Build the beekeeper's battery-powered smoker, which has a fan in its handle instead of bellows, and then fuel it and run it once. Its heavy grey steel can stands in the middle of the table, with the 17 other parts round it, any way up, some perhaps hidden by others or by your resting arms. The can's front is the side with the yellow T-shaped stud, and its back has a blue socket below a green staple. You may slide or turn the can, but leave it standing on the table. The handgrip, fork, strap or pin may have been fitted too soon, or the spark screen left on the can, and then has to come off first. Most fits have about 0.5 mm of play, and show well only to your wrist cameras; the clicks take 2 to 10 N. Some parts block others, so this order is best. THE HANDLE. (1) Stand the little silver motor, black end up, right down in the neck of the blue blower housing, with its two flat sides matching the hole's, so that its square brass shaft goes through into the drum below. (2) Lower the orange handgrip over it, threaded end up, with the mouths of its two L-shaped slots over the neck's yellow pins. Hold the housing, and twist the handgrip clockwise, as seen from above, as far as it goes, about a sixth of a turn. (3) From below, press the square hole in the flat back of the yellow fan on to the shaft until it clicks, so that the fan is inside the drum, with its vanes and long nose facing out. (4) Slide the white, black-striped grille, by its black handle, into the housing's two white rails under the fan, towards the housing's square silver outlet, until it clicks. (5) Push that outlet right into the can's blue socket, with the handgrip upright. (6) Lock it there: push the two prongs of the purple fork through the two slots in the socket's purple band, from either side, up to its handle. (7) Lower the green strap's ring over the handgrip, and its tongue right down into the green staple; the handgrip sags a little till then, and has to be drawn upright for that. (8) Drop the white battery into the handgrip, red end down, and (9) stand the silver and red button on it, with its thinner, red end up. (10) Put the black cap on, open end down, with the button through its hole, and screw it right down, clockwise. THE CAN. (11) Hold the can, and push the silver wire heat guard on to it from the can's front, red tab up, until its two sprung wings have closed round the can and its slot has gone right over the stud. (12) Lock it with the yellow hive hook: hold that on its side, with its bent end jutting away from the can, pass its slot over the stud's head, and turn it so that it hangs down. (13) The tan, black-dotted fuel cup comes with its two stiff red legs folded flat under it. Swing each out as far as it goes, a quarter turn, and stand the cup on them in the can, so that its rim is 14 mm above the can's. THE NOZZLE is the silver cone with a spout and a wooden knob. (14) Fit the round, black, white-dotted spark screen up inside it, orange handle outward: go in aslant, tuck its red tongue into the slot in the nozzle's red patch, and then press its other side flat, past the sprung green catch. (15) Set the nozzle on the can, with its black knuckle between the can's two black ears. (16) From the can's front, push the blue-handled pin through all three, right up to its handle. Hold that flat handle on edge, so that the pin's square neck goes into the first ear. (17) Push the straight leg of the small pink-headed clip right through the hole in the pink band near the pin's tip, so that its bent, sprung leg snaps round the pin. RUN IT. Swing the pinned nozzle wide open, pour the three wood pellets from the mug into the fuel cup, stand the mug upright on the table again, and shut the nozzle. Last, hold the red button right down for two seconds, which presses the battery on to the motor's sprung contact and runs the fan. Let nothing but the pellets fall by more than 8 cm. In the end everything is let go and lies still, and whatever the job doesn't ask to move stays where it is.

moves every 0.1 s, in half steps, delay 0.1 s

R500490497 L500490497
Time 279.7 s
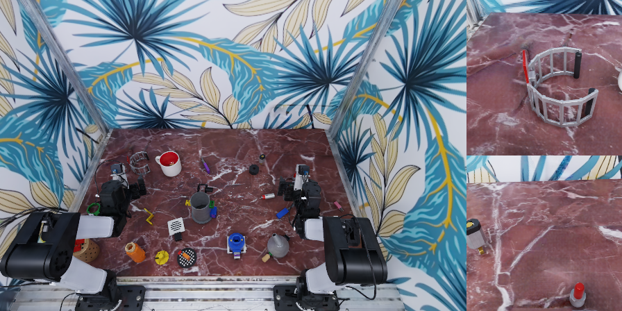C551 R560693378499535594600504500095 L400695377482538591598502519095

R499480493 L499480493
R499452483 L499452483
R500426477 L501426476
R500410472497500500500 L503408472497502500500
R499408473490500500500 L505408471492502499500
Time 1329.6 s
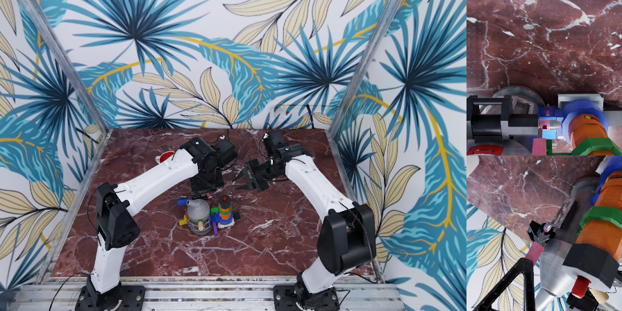C551 R503670354424565499540546421025 L480680354496599515597500526007

L503498500
L504498502
L506498501
L507498499
L507498499
L507498499
L506498501
L507498499
L506498501
L506498501
L504500499
L504500499
L504502499
L503502497
L503502497
L504502499
L504502499
L503502497
L505502496
L505504496
L505504496
L503504497
L503504497
L503504497
L503506497
L503504497
L503504497
L503506497
L503504497
L503504497
L502504499
L502504499
L502504499
L502504499
L502506499
L502508499
L500510497
L500510497
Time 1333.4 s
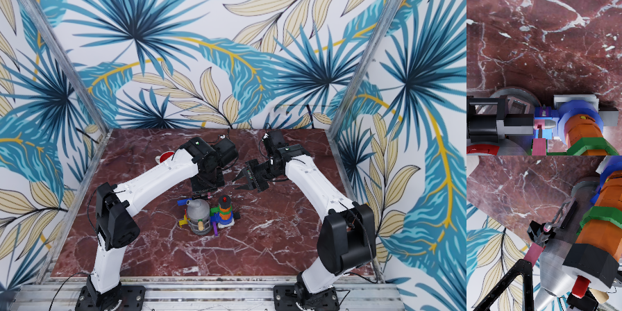C551 R503670354424565499540546421026 L481680354497599517596498526007

L499512496
L499510496
L499508496
L499504496
hold
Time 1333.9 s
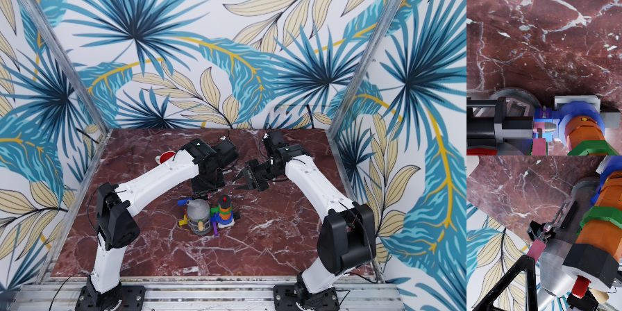C551 R503670354424565499540546421026 L481681354497599516596499526007

L500502497
L500502497
L500502497
L499502498
L499502498
hold
L499502498
L499502498
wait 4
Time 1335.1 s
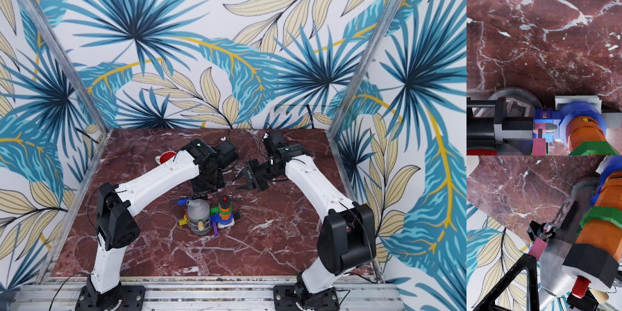C551 R503670354424565499540546421026 L481681354496599516596499526007

L499502498
L500506497
L502510499
L503512500
L503512500
L503512500
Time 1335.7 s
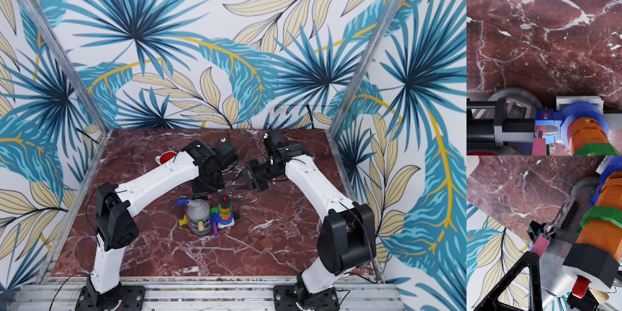C551 R503670354424565499540546421026 L480683354496599516596499526007

L503510500
L503512500
L503516500
L503518500
L503518500
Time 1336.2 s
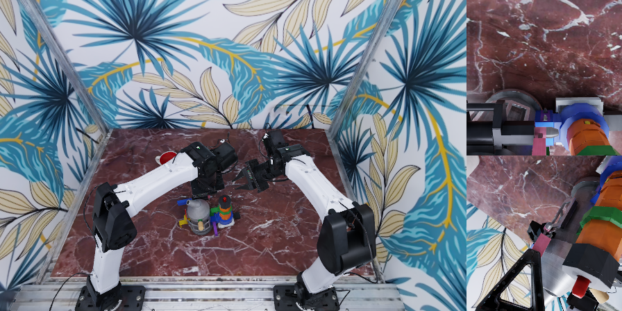C551 R503670354424565499540546421026 L480683354497599517596498526007

L503518500
L502516499
L502514499
L502514499
L502512499
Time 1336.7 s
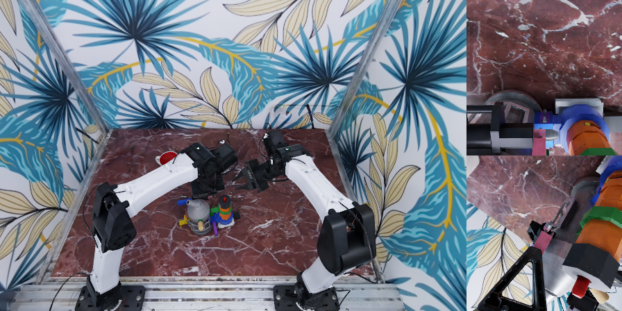C551 R503670354424565499540546421026 L481684354497598517596498526007

L502512499
L502510499
L503510500
L503510500
L503510500
L503510500
L502510499
L503510500
L503508500
L502508499
L503508500
L503510500
L503514500
L503514500
L503516500
L502516499
L502516499
L502514499
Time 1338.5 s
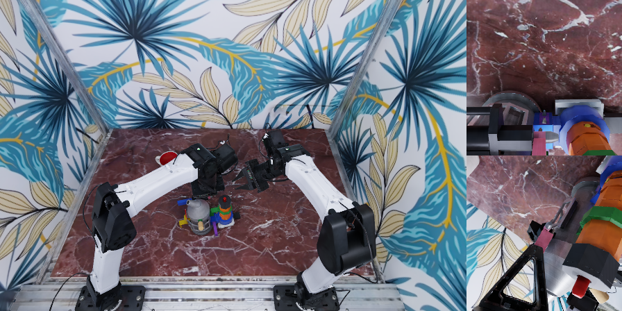C551 R503670354424565499540546421026 L481685354497598517596498526007

L502512499
L502512499
L500512500
L502512499
L502512499
L502512499
L500512500
L500512500
L500512500
L502512499
L500514500
L500518500
L499518498
L500514497
L499516498
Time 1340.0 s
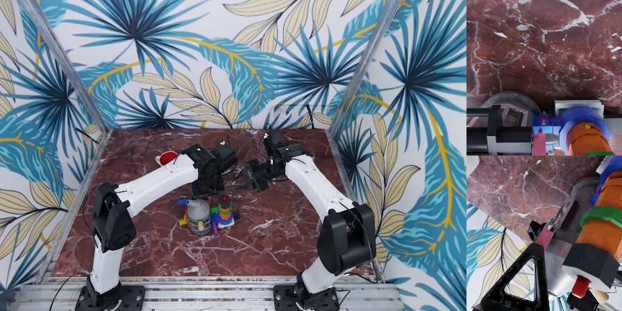C551 R503670354424565499540546421026 L481685354497598517596498526007

L500516497
L500514497
L500516497
L500516497
L499514498
L500516497
L500516497
L500516497
L500516497
L500516497
L499502498498500501514
L500490500500500500509
L500490500500500500506
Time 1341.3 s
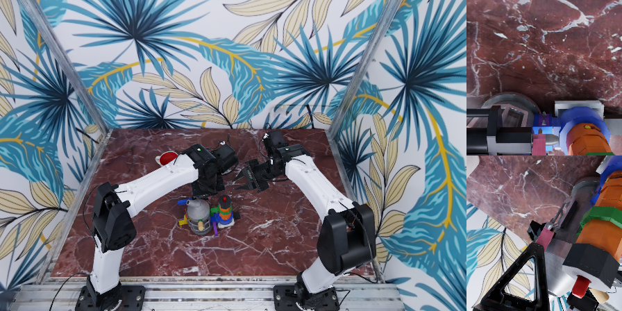C551 R503670354424565499540546421026 L481685354497598518596498526013

L501490502
L501490502
L500490500
L501490502
L501490502
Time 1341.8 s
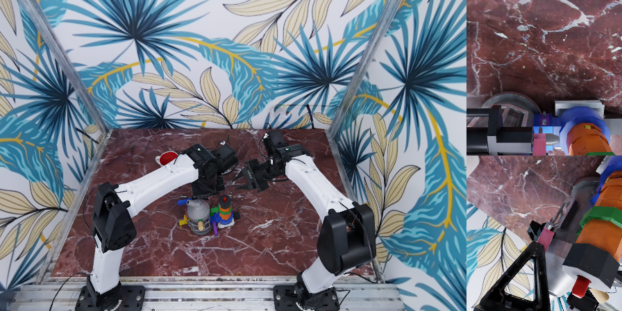C551 R503670354424565499540546421026 L481685354497598517596498526016

L501492502
L501492502
L501494502
L501494502
L501494502
L501494502
L501494502
L501494502
L501494502
hold
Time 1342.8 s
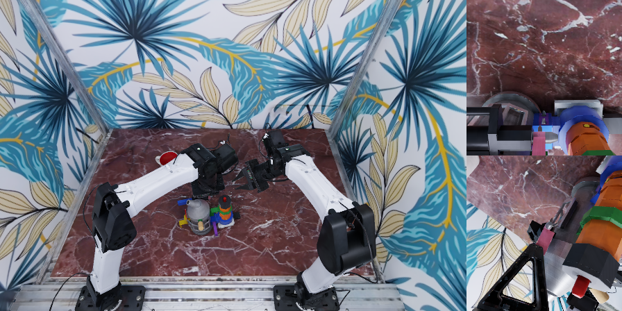C551 R503670354424565499540546421026 L481684354497598518596498526016

hold
hold
hold
R500500500500500500506 L502492499500500500540
R500500500500500500506 L502484496500500500540
L502456493505500493540
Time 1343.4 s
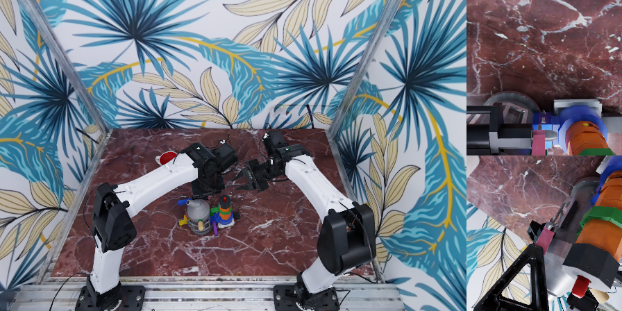C551 R503670354424565499540546421028 L481684354497598518596498526033

L500434490510500490520
R499488498 L490416498523500484511
R496476495503498497500 L479396506536502478500
R489468483513492487500 L456412525550504483500
R483466470522486480500 L438444545559504491500
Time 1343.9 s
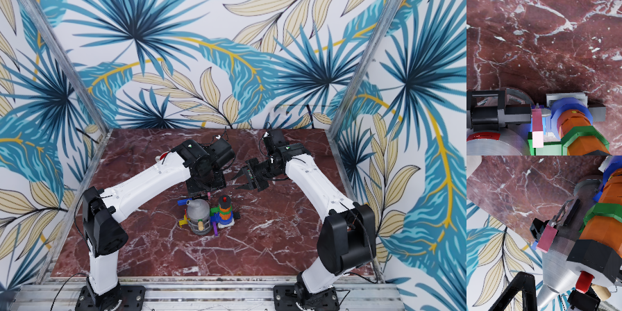C551 R503668354424565500540546421031 L481675353502597523596492526073

R474486449538478464500 L426492568564506502500
R474498436553472452500 L420518588569506509500
R473512432566468444500 L420520601573506511500
R477530436570468441500 L423506606577508510500
R484542449572470436500 L434490603578510507500
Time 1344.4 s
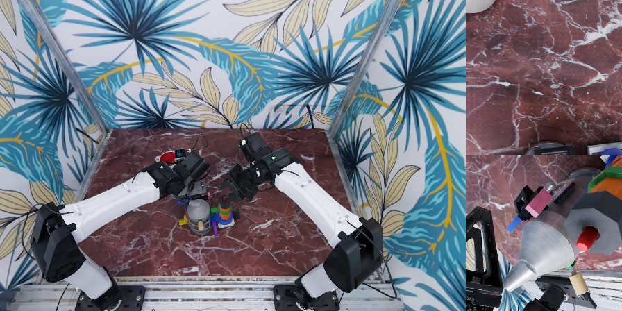C551 R492664341439579504566553446031 L463680359501585552598489517073

R486542460576472438500 L437482600578508507500
R485534469577474440500 L442476593575508506500
R487526472580476443500 L444472589572508506500
R489518480577478448500 L446468582571508505500
R491518486573480451500 L448462578569506503500
